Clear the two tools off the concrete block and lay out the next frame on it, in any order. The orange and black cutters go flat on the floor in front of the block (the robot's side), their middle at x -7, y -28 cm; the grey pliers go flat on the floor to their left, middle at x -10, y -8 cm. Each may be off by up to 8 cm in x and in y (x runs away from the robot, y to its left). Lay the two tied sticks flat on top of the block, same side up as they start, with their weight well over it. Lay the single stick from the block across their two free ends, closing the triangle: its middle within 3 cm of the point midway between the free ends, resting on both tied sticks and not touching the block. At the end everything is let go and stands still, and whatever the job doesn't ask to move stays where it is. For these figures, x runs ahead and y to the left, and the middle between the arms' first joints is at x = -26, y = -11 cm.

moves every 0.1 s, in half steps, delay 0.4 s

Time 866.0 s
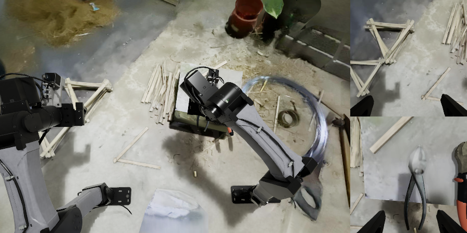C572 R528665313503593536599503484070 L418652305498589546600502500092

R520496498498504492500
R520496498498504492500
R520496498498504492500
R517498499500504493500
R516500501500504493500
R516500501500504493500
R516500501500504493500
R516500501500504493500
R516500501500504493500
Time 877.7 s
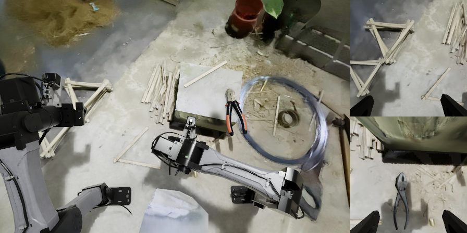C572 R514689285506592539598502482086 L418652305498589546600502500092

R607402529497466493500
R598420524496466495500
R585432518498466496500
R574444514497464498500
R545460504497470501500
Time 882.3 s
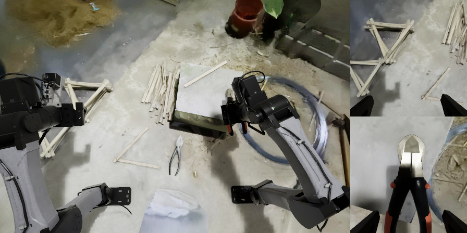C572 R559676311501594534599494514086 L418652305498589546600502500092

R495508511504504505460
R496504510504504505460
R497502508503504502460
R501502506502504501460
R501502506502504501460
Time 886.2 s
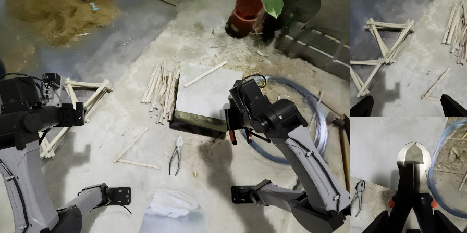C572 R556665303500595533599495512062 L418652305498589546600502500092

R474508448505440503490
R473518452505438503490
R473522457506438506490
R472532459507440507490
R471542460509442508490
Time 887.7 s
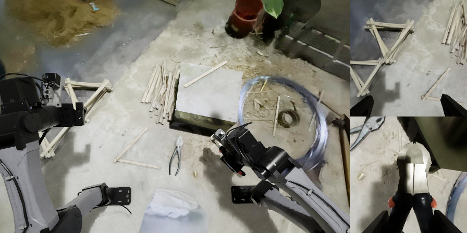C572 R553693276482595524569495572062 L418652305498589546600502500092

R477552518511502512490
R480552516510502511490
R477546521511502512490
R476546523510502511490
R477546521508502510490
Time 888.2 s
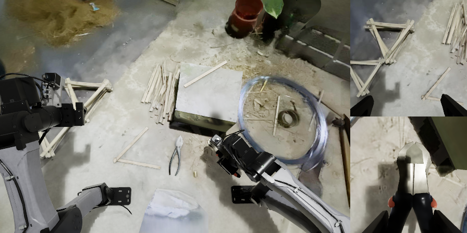C572 R553709274482595524569495572062 L418652305498589546600502500092

R477536521508502510490
R477526521510500511490
R476518520510500511490
R479514518508500510490
R483518513506500506490
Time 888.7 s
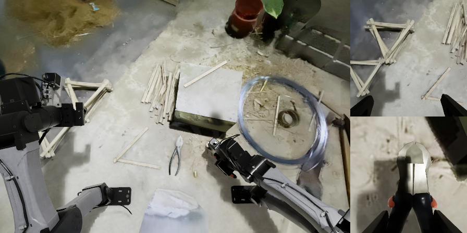C572 R553720274481595524569495572062 L418652305498589546600502500092

R491526506
R492520505
R500500500
R500500500
hold
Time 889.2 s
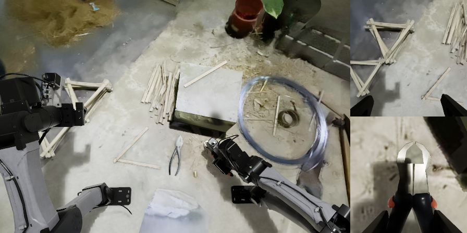C572 R551723276477593528569495572062 L418652305498589546600502500092

hold
R497502501
R493502500
R493502500500500500526
R494502501500500500526
R496502502500500500523
R499504497
R499504497
R499504497
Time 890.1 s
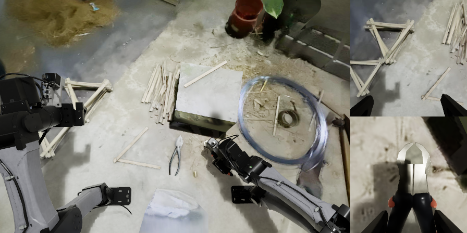C572 R551723277477593529569495572086 L418652305498589546600502500092

R498474499 L511520490501510498460
R498444499 L524540480503518499460
R497418501 L533552474504526498473
R495400508502502501500 L541548472510534499493
R500402507498504499500 L547544478515540498500
R506410502495506497500 L552552478514542497500
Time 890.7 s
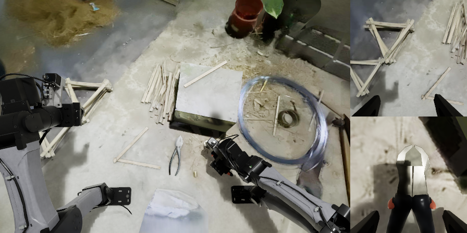C572 R551721277477593528569495572086 L419656303499590544600502499053

R505412508498516499467 L552556478515544495500
R505414515502526501467 L553558479515546495500
R506420520504532500483 L553554479515546495500
R505422529504536500500 L555550480517544496500
R502422534504536500500 L552548481515544495500
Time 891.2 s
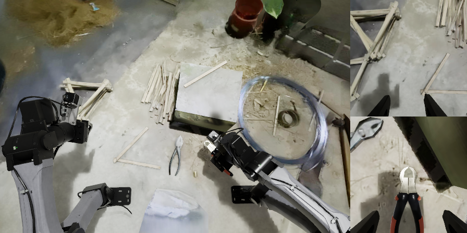C572 R548704281474591532570495571079 L425667296507590543599501483047

R500420538506536502500 L552550478515542495500
R502438527506528499500 L541536488513534494500
R500440533507528500500 L541534488513536494500
R499440539507530500500 L540534490513536494500
R496430552509534501500 L544544483512540496500
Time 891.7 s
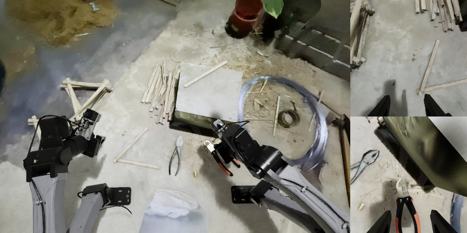C572 R546686288477588542583495556054 L433682289520588543591500459047

R497440543508528503500 L539532487510534495500
R497444546508532503500 L539538491510530495500
R498448553511536502500 L538546496510526495500
R493444560511538502500 L542556493509524494500
R493446564514540504500 L539562501509518494500
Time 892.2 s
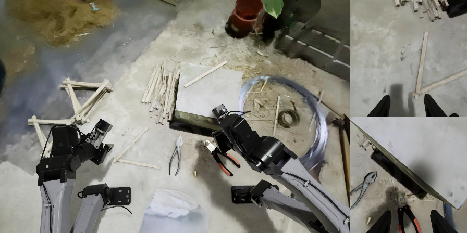C572 R543674296481584550590495543054 L439691284528587541583500444047

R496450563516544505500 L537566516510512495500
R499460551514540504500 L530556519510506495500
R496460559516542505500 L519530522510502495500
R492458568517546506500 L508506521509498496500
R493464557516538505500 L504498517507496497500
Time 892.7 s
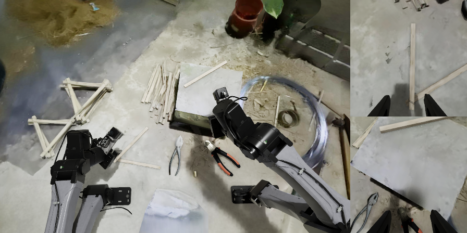C572 R540665307488580558597497524054 L445704282534586537575499434047

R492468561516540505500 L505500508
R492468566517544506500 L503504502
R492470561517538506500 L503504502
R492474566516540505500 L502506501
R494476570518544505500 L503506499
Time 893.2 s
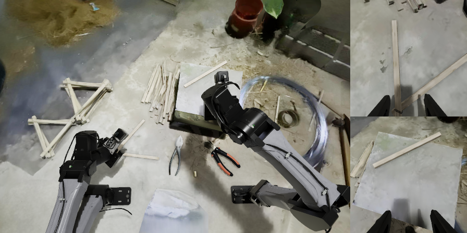C572 R537660318499576565600500502054 L447707285535584541574501433047

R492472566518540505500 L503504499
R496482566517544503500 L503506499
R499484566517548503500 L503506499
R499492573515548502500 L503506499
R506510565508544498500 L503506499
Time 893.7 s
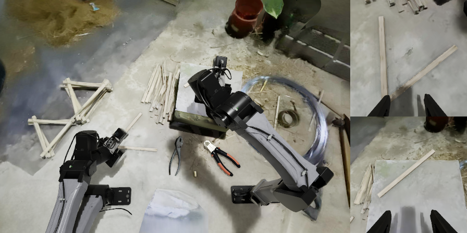C572 R531656332509569572598508481054 L447707285536584541574502433047

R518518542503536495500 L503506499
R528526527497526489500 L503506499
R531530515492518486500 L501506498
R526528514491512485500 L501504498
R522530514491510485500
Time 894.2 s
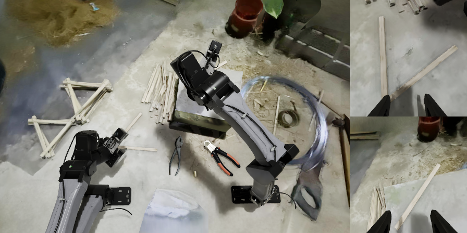C572 R526655346521564574591516461054 L447707285536584541574502433047

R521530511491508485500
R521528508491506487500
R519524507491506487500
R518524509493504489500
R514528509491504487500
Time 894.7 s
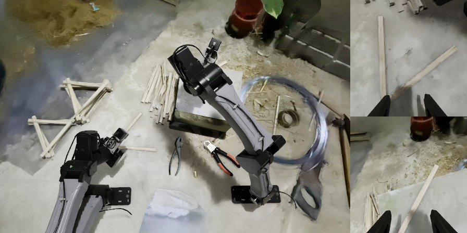C572 R528660349527567570589511456054 L448707285536584541575501433047

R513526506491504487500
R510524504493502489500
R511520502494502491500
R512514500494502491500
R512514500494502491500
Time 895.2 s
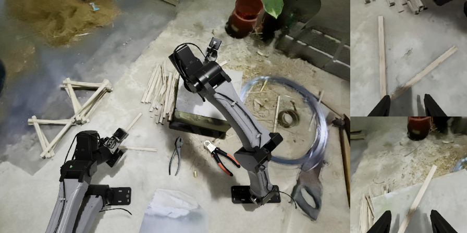C572 R530662350529567568588508454054 L447707285536584541575501433047

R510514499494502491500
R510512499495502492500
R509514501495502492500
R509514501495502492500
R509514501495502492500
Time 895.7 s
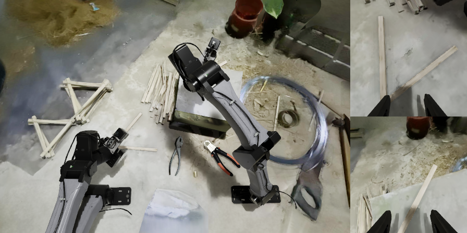C572 R530662351530568567588507454054 L447707285536584541575501433047

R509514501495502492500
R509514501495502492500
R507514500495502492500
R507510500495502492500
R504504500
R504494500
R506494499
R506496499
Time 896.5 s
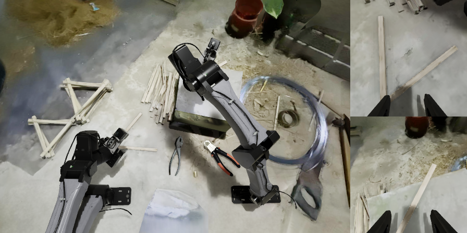C572 R530664351531569566588505453054 L447707285536584541575501433047

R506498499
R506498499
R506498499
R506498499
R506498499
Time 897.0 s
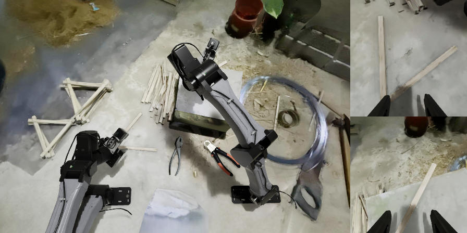C572 R530664351531569565588504453054 L447707285536584541575501433047

R506498499
R506498499 L493506526500496500500
R506498499 L487512546500492500500
R506498499 L483512560500490500500
R506498499 L486500553506492499500
R504498500 L485486554512490500500
L485478557514492500500
L486482555512492500500
L486480553510492499500
L487476551512492500500
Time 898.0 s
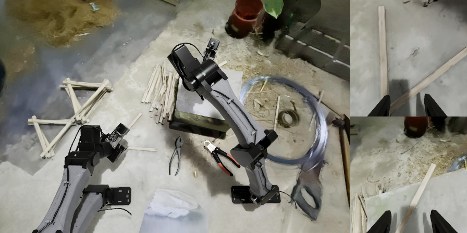C572 R531664351532569565588503453054 L446713290535586538576498435047

L486476548510492499500
L487478544509492501500
L486478541509492501500
L487478539509492501500
L488478535509494501500
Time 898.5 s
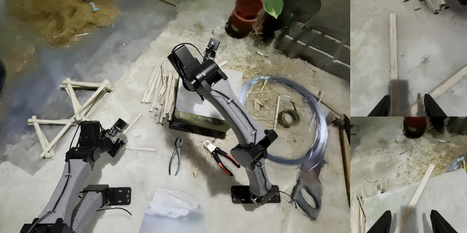C572 R531664351533568565588503453054 L445714295534586539578498437047

L490478531507494500500
L490478527507496500500
L491476525507496500500
L491478522507496500500
L491478522507496500500
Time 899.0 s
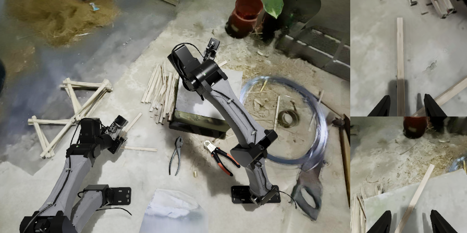C572 R531664351533568565588503453054 L445714298533586540579499439047

L491478522507496500500
L491478522507496500500
L491478522507496500500
L493480519507498500500
L498488511
L501496503
hold
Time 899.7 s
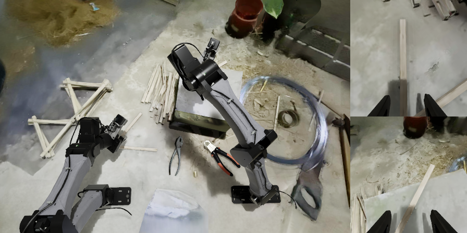C572 R531664351533568565588503453054 L444713300532585542580500440047

hold
R505520503498506499500 L505518508
R512540507497510498500 L508536514
R519562512492516497500 L509536513
R520576513490520496500 L506528502
R515576517494516498500 L507518493
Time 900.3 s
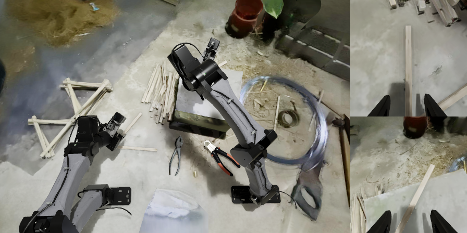C572 R531664351533568565588503453054 L443712301532584544580501440047

R511570512496510500500 L506516487
R509550508 L505518484
R501528510506502506500 L506520483493500500500
R498516511509502508500 L510536488493500500500
R499524509507502507500 L513554491493500500500
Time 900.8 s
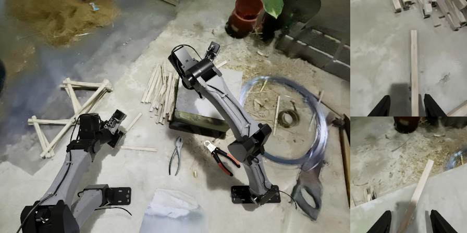C572 R535675353540571558584497446054 L443714305532583546581502441047

R499530509503502507500 L514562492493502500500
R500536507 L510558492
R501544506 L509542496
R502550504 L508536495
R502544504495500504460 L507536493
